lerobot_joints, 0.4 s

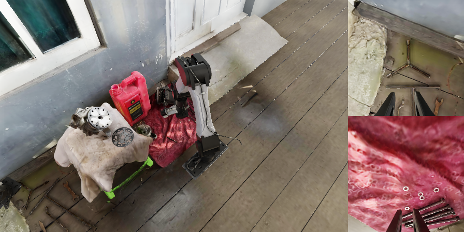R joints -23 131 55 -12 1 -83, 291 -422 63, 2 -2 -100, 86 -51 3, 17. L joints 12 123 67 -5 -4 -8, 454 413 169, 45 18 -87, 36 -93 -1, 29. Camera -120 -17 1014, 39 -34 -85, -66 -75 -1
{"right_j1.pos": -23.4, "right_j2.pos": 131.2, "right_j3.pos": 54.8, "right_j4.pos": -11.5, "right_j5.pos": 1.3, "right_j6.pos": -83.1, "right_grip.pos": 18, "left_j1.pos": 11.7, "left_j2.pos": 123.2, "left_j3.pos": 67.4, "left_j4.pos": -4.9, "left_j5.pos": -4.3, "left_j6.pos": -8.3, "left_grip.pos": 31}

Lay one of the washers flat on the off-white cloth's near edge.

{"right_j1.pos": -24.3, "right_j2.pos": 135.1, "right_j3.pos": 56.1, "right_j4.pos": -10.1, "right_j5.pos": 0.8, "right_j6.pos": -85.0, "right_grip.pos": 17, "left_j1.pos": 11.1, "left_j2.pos": 120.5, "left_j3.pos": 66.3, "left_j4.pos": -6.9, "left_j5.pos": -4.4, "left_j6.pos": -8.0, "left_grip.pos": 33}
